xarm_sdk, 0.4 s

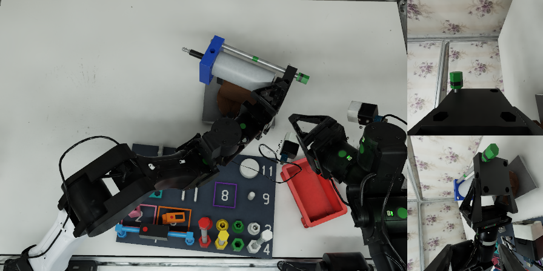R 265 -207 243, 71 53 -47, -29 -39 -87, 52. L 374 -188 155, 71 -70 0, 1 1 -100, 79. Camera -23 -23 990, 34 0 -94, 1 -100 1
right.set_servo_cartesian([265.5, -207.2, 243.0, -118.2, -7.3, -49.4])
right.set_gripper_position(489)
left.set_servo_cartesian([373.7, -187.5, 154.9, -89.9, 0.6, -134.7])
left.set_gripper_position(746)

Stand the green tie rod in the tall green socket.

right.set_servo_cartesian([301.6, -237.9, 236.0, -111.9, 4.1, -53.5])
right.set_gripper_position(495)
left.set_servo_cartesian([373.7, -187.5, 155.0, -89.9, 0.6, -134.7])
left.set_gripper_position(357)
